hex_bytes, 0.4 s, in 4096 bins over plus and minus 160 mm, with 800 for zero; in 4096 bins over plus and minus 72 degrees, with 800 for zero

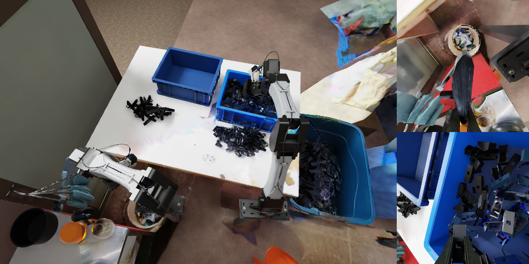R 199 800 635, -55 74 38, 81 58 5, 13. L -338 844 217, -1 100 1, 71 1 -71, 10. Camera 959, -1 89 46, 100 1 0

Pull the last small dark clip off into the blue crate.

8299218E77858227DFFFF6C181D8237FC801736FFF
